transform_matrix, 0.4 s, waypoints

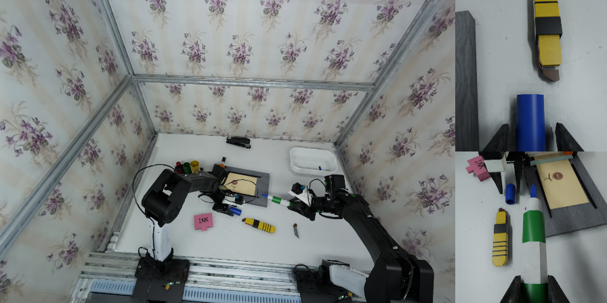R 244 -187 144, 25 70 -67, 94 -35 -1, 24. L 258 51 22, -20 -62 -76, -96 29 2, 46. Camera -127 58 889, 65 4 -76, 7 -100 1
right matrix: 0.239 0.937 0.254 0.244 0.624 -0.349 0.699 -0.187 0.744 -0.009 -0.668 0.144; gripper: 0.024
left matrix: -0.212 -0.956 -0.201 0.258 -0.730 0.292 -0.618 0.051 0.650 0.016 -0.760 0.022; gripper: 0.046

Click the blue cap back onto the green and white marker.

right matrix: 0.238 0.938 0.253 0.244 0.625 -0.347 0.699 -0.187 0.744 -0.009 -0.669 0.144; gripper: 0.013
left matrix: -0.222 -0.956 -0.190 0.261 -0.732 0.293 -0.616 0.049 0.644 0.002 -0.765 0.019
